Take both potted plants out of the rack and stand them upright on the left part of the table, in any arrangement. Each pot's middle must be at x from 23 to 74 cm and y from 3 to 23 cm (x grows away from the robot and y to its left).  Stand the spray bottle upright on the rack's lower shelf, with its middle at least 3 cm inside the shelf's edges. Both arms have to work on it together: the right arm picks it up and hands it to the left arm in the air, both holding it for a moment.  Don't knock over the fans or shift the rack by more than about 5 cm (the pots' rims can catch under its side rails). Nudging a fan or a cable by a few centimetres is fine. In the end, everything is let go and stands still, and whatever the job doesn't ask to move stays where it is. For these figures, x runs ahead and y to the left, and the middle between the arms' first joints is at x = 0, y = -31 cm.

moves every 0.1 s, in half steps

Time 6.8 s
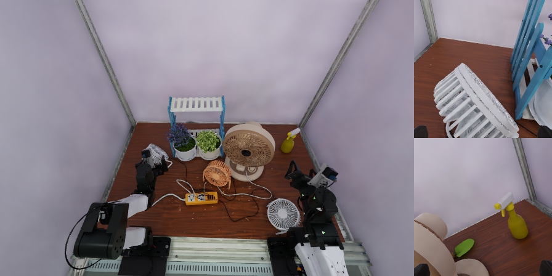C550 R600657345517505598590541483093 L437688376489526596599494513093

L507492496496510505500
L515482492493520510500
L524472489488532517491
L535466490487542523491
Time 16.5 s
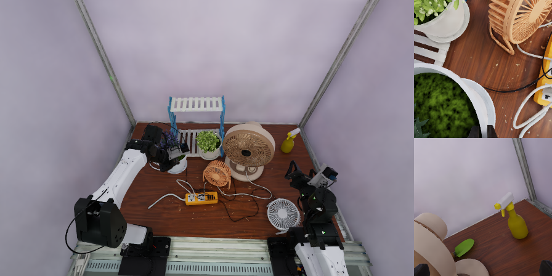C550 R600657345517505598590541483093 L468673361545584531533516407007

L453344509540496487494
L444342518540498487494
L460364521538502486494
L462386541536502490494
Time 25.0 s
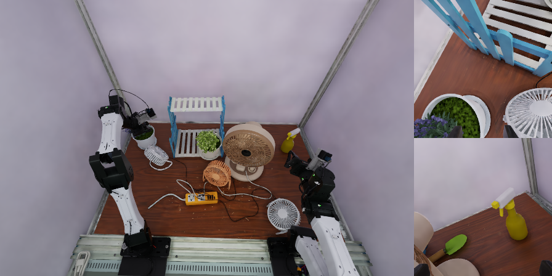C550 R604661362511517598592535483093 L431668409543577546542528414036

R510484564512468481500 L589520450489530496500
R516496557513468479500 L585516447492530498500
R507488540514474483500 L562510460495522496500
R505494537514474483500 L562514462497522497500
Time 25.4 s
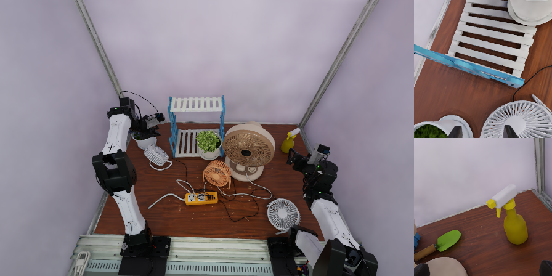C550 R608668370502520598595531491093 L443669402549578538531525408036

R510502536514474481500 L564520461497522497500
R524524543508476481500 L576526456496526499500
R518514531507482483500 L564518467499522498500
R515508532510480482500 L563514471501520498500
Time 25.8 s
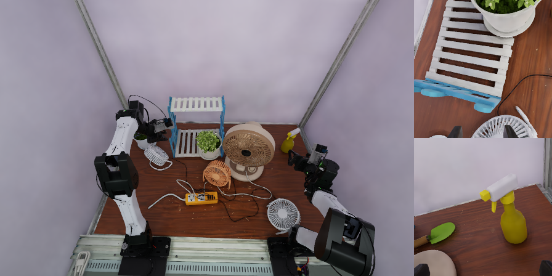C550 R612676375495523597596528498093 L453671397553579531521524405036

R520506537512478481500 L562518469501520498500
R532526545508478481500 L572522462499524498500
R521514534509482484500 L559518470499520498500
R519510535512480483500 L561516471501520498500
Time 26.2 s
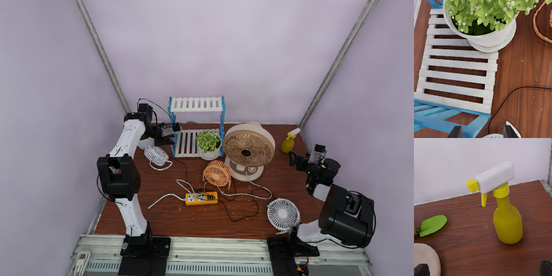C550 R617685380489525596597525505093 L463673392556579526512524404036

R519512541513478479500 L562518467500520500500
R531532549510478480500 L573522460498524499500
R520524536507482483500 L560518468498520499500
R517526534510482482500 L557520469498520499500
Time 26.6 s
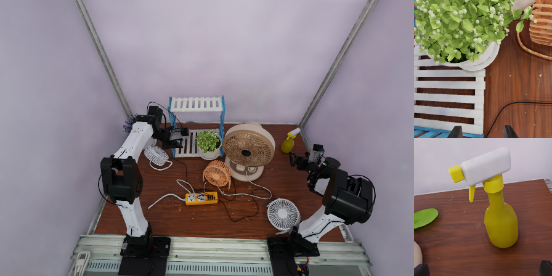C550 R621692386483526595597520512093 L473674387559578521502524403036

R515528540515480479500 L559522466498520499500
R521542546515480479500 L566524462498522499500
R517536534512484483500 L559520466498520499500
R510522528514486483495 L548516473498516499500
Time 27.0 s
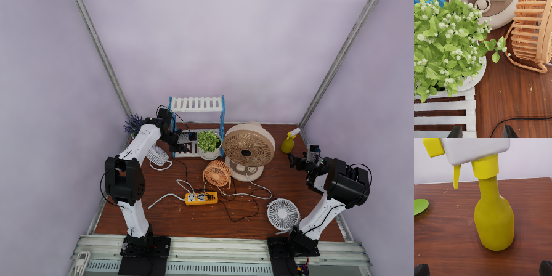C550 R624701392478525594597514519092 L483676383560578515493524403036

R508510528515486484495 L536516478498512499500
R508514528513488485500 L532516476498512499500
R506518521510490486500 L532516476498512499500
R504514516510490488500 L527516479498510499500
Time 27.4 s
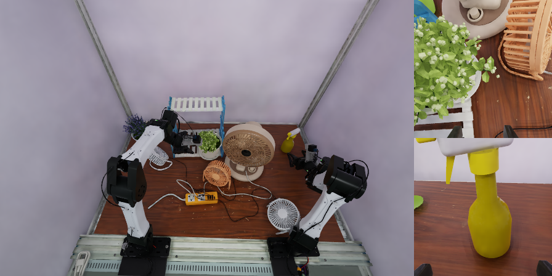C550 R625704396475523594597508524088 L487677381561578513488525404036

R504512514509492490500 L522514484498508501500
R504510514509492492500 L518514482496508501500
R503512511506492494500 L517514484496508501500
R503512511506494494500 L517514484496506501500
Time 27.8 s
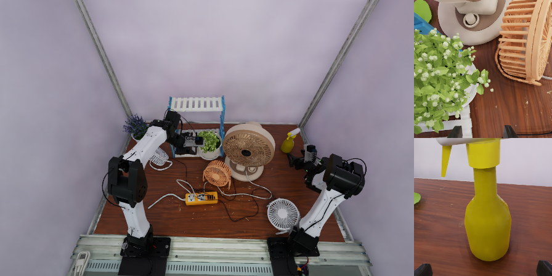C550 R626707398473521594596504526088 L490678379562578511485525404036

R503512511506494494500 L517516484496506501500
R502510507504494495500 L512516487496506501500
R501504504503496497500 L506516487496504501500
L503516490
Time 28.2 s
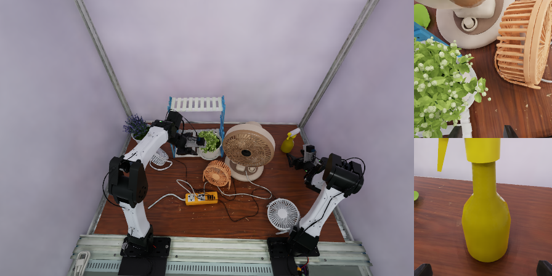C550 R626708398473520594596503527088 L492678379562578510484526405036

L503516490
L503514490
L503514490
L503512490
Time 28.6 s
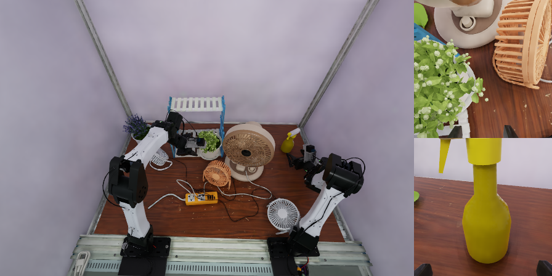C550 R626708399472520594596502528088 L492679378562578510483525405036

L502508492
L501506496
L501504498
hold
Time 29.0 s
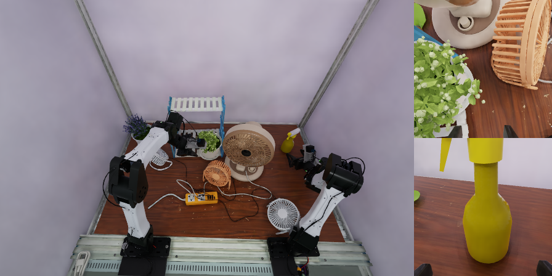C550 R626708399472519594596502529088 L492679378562578509483524405036

hold
hold
hold
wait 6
L515512519
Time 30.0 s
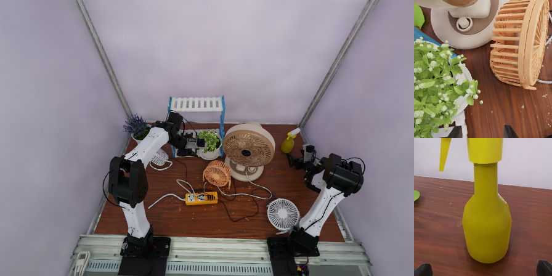C550 R626708399472519594596502529088 L492679377562578508483524404036

L528522538
R499506525 L544532555
R495510544 L548532563
R495510544 L536518553504496499500
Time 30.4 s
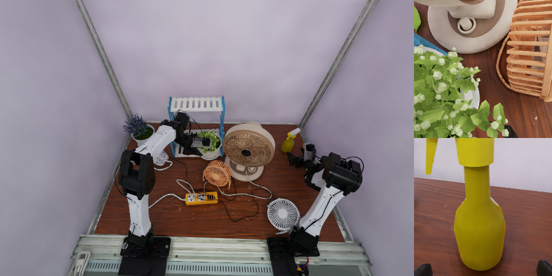C550 R627708402472518594596500529088 L498686383562579505480521404036

R485512543 L529514540506494500500
R481514540 L524514530506494500500
R486514531494502505500 L519510527506494500500
R487516529494502506500 L518516524504494501500
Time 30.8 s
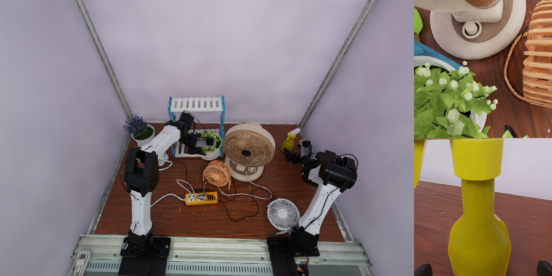C550 R625708408471517594595498530088 L502688385562578505480522405036

R490518526492504506500 L514518523504494501500
R489516528492504506500 L514516521506494502500
R488514519492502506500 L511510520506494502500
R489514515494502506500 L507512519505494504500
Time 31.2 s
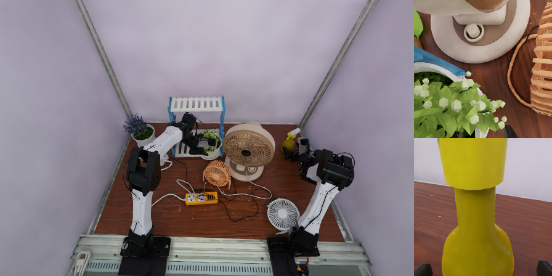C550 R624709412471517594595498530088 L505690386563577505480523405036

R491516514494502506500 L505516516503492503500
R490516518494502506500 L505520516503492505500
R488514519494502505500 L506522514503492505500
R487512521494502505500 L506526514501494504500
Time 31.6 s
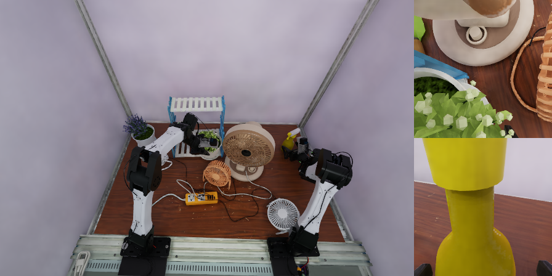C550 R624710414471517594595498530088 L507691387564577506480524405036

R489512515494502505500 L500524513501494504500
R491512508492504506500 L498520512501494504500
R493512504492504506500 L496514511503494505500
R493510502492502506500 L495512511503494505500
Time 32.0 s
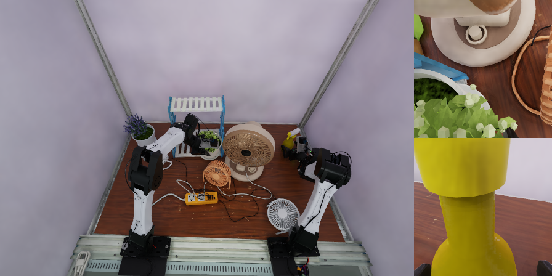C550 R624710415472518594596499529088 L507692387563577506480523405036

R493508502494502505500 L495512511503494505500
R491508501494502505500 L495512509501494504500
R493506502497502503460 L495510509501494504465
R496504501497500503460 L496508505501496502465
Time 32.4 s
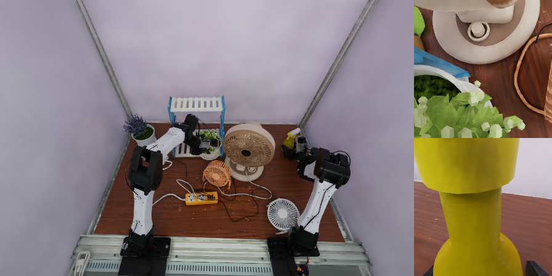C550 R623711416472519594596500529064 L507693388562578508482524405011

R498502499498500501460 L499506504499498502484
R501502498498500501460 L498506501
R501502498499500502460 L498506501
R501502498498500501460 L498506501
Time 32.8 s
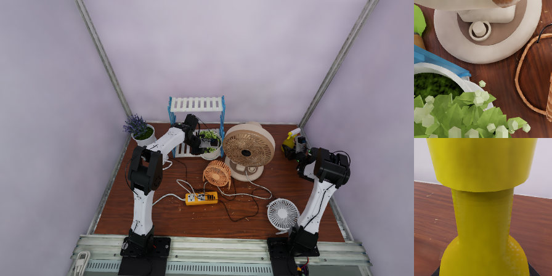C550 R623711416472519594596501529057 L507693388562578508482524405005

L498506501
L498506501
L498506499
L498506501
L498506499
L498506499
L498506499
L498506499
L498504499
L498504499
L498504499
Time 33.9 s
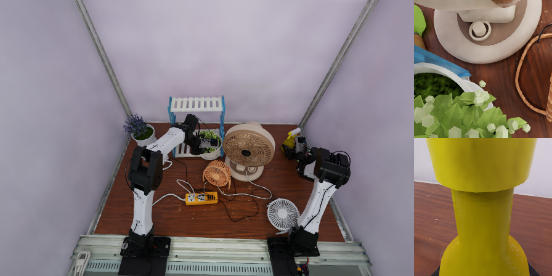C550 R623711416472520594596501529057 L507693388562578508482524405005

L498504499
L498504499
R498472493 L489494495
R496444486 L478484489
R496442486 L478484489
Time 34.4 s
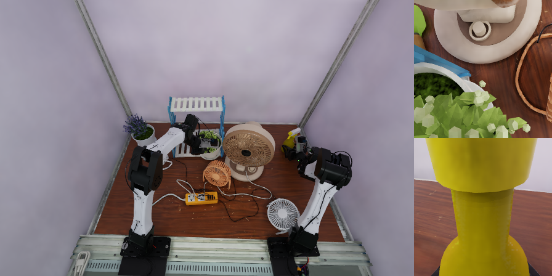C550 R622710414471524593596505528057 L507693388562578508482524405005

R494428471507496496490 L469474484
R493418456512494493490 L456464480
R490412438514492494490 L444454477
R498418460517494491490 L448454478
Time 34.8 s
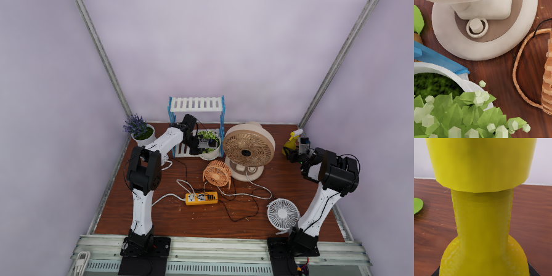C550 R620705406470527591595510529057 L504693388562578507481524405005

R496416459520492489490 L445442475499496502496
R492422451518490489490 L449430470502496501496
R487420433516490490490 L447420463
R493424454519490487490 L456420468505496497496
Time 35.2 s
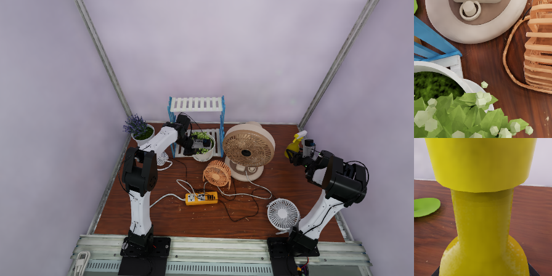C550 R619698396468527591595511530057 L496692385559581506483519403005

R488414442519488487490 L457396456508490494496
R482410421516486488490 L458374439511486491496
R474402394514484490490 L459348423514478488496
R480416427516486488490 L475356444517484484496
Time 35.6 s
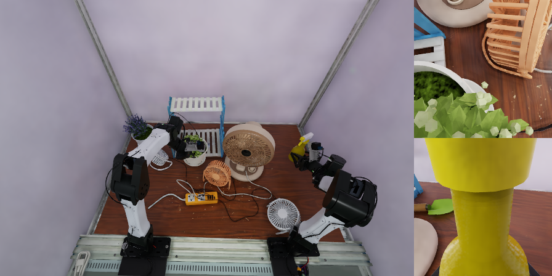C550 R617686383466525591594509533057 L487685376554584507490514401005

R477424426514484490490 L480352448522480484496
R467448429508480494490 L484370451520480483496
R458450420506480495490 L474382440517476484496
R451442427511476493490 L471380439517476484496
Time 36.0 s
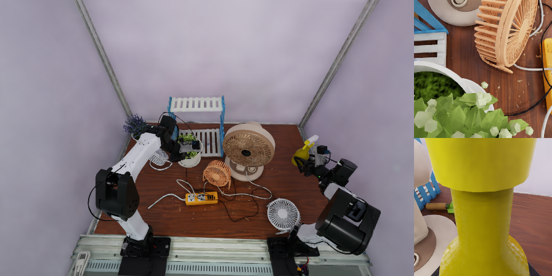C550 R613678371461524589592509538058 L482675367553584514501516401005

R461458448511480493490 L482392457519482485496
R454468452508476494490 L479404460519480485496
R444472451508474494490 L472418456519478485496
R432464443510470495490 L461422444519474487496
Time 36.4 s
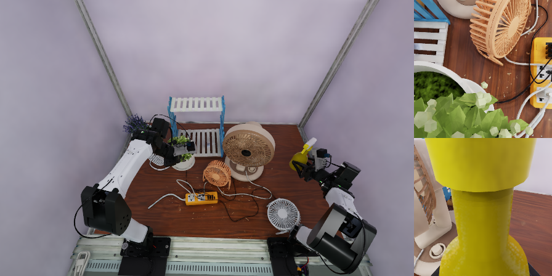C550 R606674363453525585588510546058 L477670360550584520513515402005

R446464456512476493490 L471418460521482486496
R438470462512472493490 L469426463523482486496
R431476466512470495490 L465442464523480486496
R417470462512464493490 L453454456522476488496
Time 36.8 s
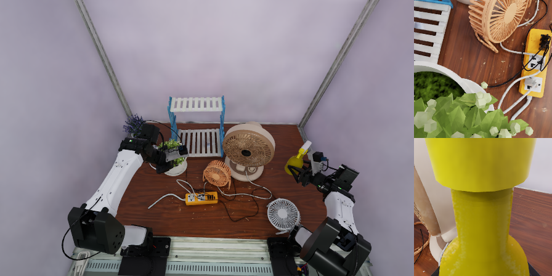C550 R597671357444525579583511555058 L469669353547584525525515404005

R433470471515470492490 L468446469524482489496
R433472473516470495490 L468450475526484489496
R430470476516468495490 L463462476526482489496
R415468472518462495490 L452476471524480489496
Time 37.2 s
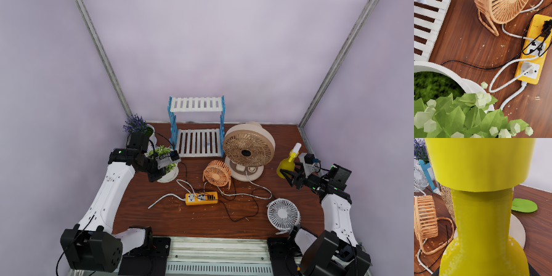C550 R585670352433525570574510567058 L460671346543585531537515408005

R434472478518470495490 L468464482526486489496
R436472476518472497490 L471464487530488490496
R430476475515470498490 L468472488530490490496
R415474470515466498490 L457482483530486492496
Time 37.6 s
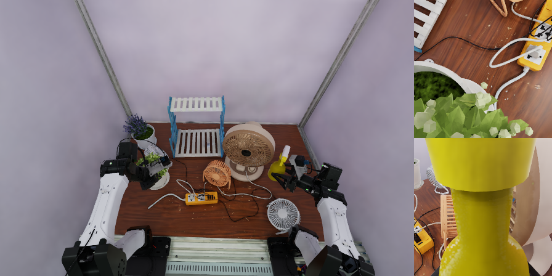C550 R573668347423523559562508578058 L451676342538585536550514414005

R439476479515474500490 L473470494531492493496
R443476482515476500490 L477470501533496493496
R438474485515476498490 L473476506533496493496
R422472480517470499490 L460484507533492493496
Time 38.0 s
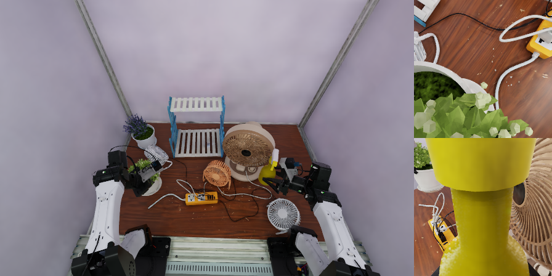C550 R561667342414522546549510586058 L443681338533586539559513421005

R443472489520480498490 L473474513533498495496
R447472494519482500490 L475470528536500498496
R439470494519480500490 L471472541538500499496
R422468487519474500490 L459484546536496498496
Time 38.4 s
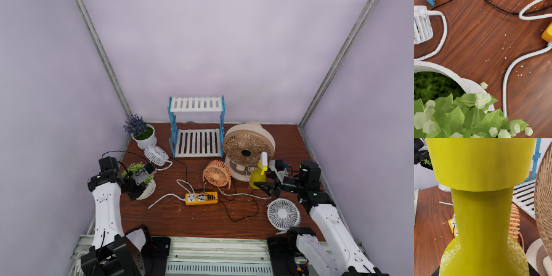C550 R550666337408522533536510593058 L435685338530586542566513426005

R443470495521482500490 L466480544534498500496
R445470502520486502490 L470476556535500502496
R436468503520484502490 L471474567537502503496
R417468498520476504490 L462480576537500503496
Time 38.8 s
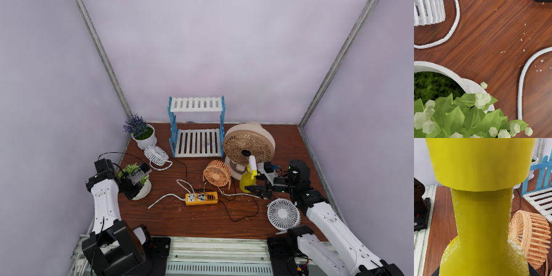C550 R539666332405523520523510597058 L429691341528586543570512430005

R438466504522484505490 L471472567535500502496
R437456514525486508490 L477470562536500505496
R428446518528482511490 L481472557536502505496
R416442516528478513490 L481480555534500504496
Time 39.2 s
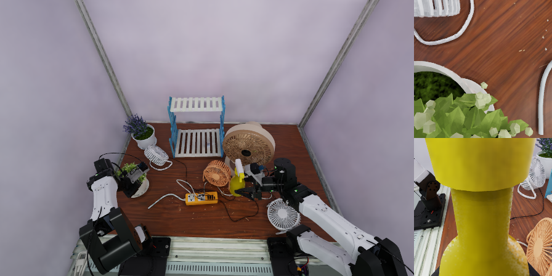C550 R529669330404525507511513599058 L424695346526585546572515432005

R430442518529482513490 L485476550531500501496
R442442520529488515490 L490480539527500500496
R447440522529488515490 L498482529523502499496
R447444522527488515490 L502484520521502500496
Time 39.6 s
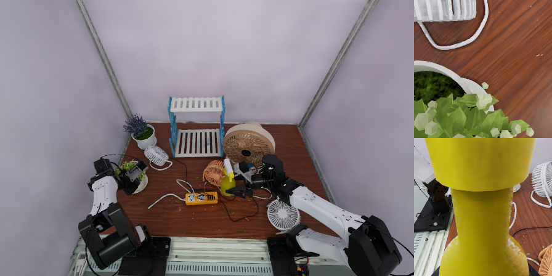C550 R520668330403525499502512599058 L422697350525582551572520433005

R452448521525490514490 L504486516517502499496
R459450519525492514490 L505488510515502498496
R465452519524492516490 L506488508511502497496
R468452517524492516490 L506490506511502497496
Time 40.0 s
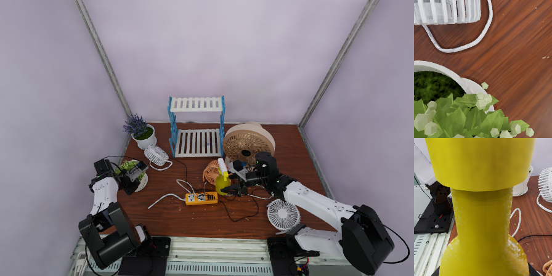C550 R516668331403525495498512599058 L422697351525581554571523434005

R468452517524492516490 L507492504509500497496
R467452513523492515490 L508494502509500497496
R467450513524492516490 L508494500507500498496
R475452513523494515490 L509494499505500497496
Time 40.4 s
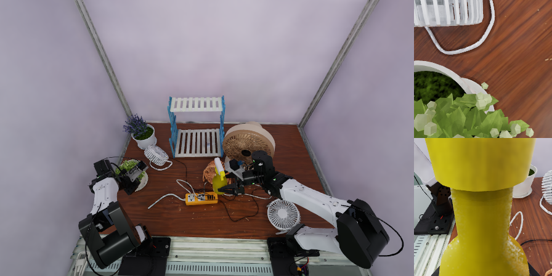C550 R513668332403525492495512599058 L422697352525580555571523434005

R479452513523496515490 L509494499
R483454514523496515490 L507494498
R484454512523496515490 L507494498
R486454512523496515490 L507494498505500497532
R486454512523496515490 L507494496505500497532
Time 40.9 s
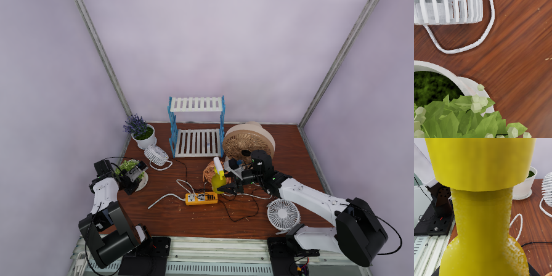C550 R512667332403524492495510599058 L422698351525580555572523434024

R486458510521496515490 L507490498505500497523
R490468505517496512490 L505484504508500500500
R495480503512498508490 L503484503506500500500
R498488501507498504490 L503484503506500500500
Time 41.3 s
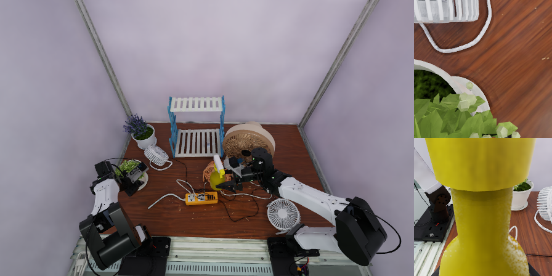C550 R510663333402520493493503600058 L422699351525580555572523434036

R499494502 L501484504
L503488505
L503490505
L503492505
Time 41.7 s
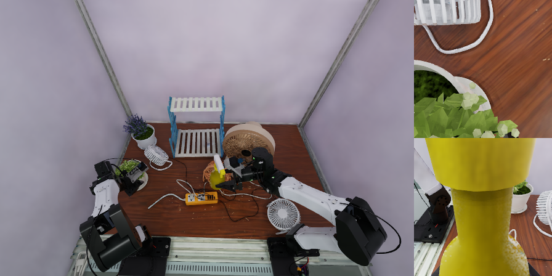C550 R510662333402519492492501600058 L422698351525579556572524435036

L501492504
L501492504
L501494504
L501494504
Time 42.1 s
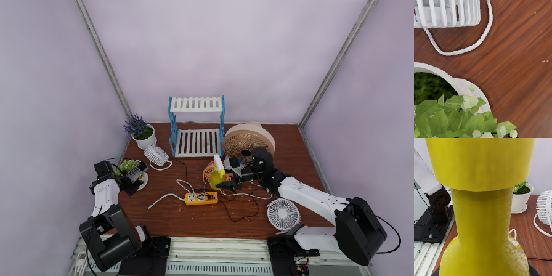C550 R510662333402519492492501600058 L423697351525579556572523435036

L499496504
L498496501
hold
hold
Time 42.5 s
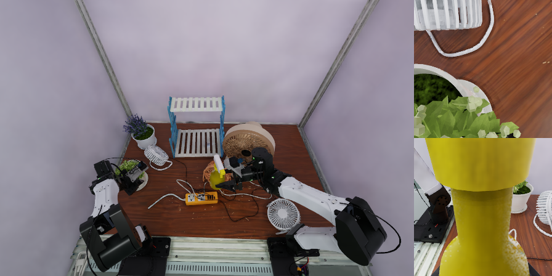C550 R510662333402519492492501600058 L423697352525578557572524435036

hold
hold
hold
hold
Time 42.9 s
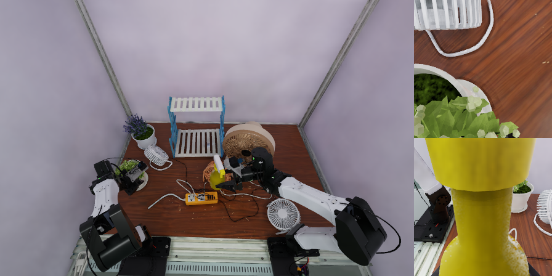C550 R510662333402519492492502600058 L423697351526578557572524435036

hold
L491474481
L483448459
L508424448502510494500
L543418442502520486500
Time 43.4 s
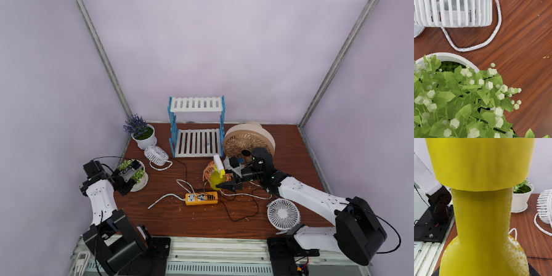C550 R510662333402519492492502600058 L419687348524577559573526437036

L584440450497530474507
L601460458495532467507
L598474467495530469500
L598474474497530470500
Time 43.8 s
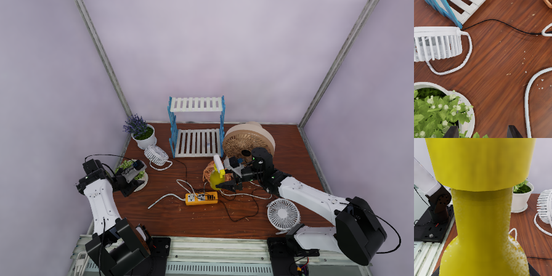C550 R510662333402519492492502600058 L432679343541573555566518427042

L594466479501528471500
L585466482502524473500
L585464482501524471508
L587462483501524471508
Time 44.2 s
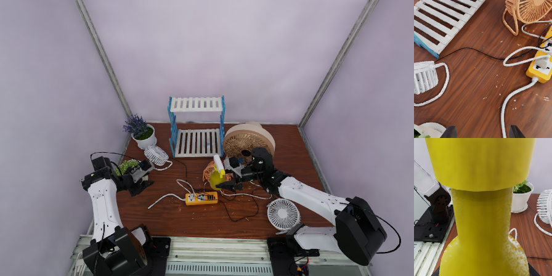C550 R510662333402519492492502600058 L445674341557566549556513418047

L582464485499522470505
L582462483499522470505
L584460484499520468500
L577462486499518470500
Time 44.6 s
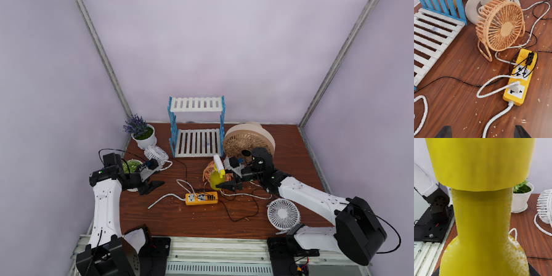C550 R510662333402519492492502600058 L458669339571558541545507411053

L577460488499518470500
L578460490499520470500
L573464493498518472500
L575462494501518471508
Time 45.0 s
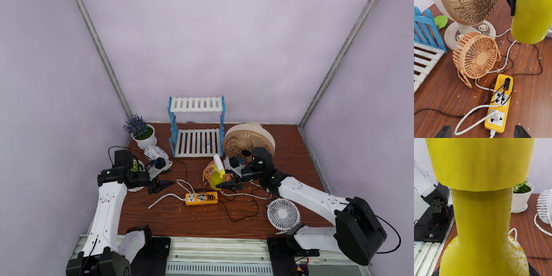C550 R510662333402519492492502600058 L470662336582548532535503406055

L575460496501518471508
L571464494498518472500
L577454494499522470500
L586444493500524466500
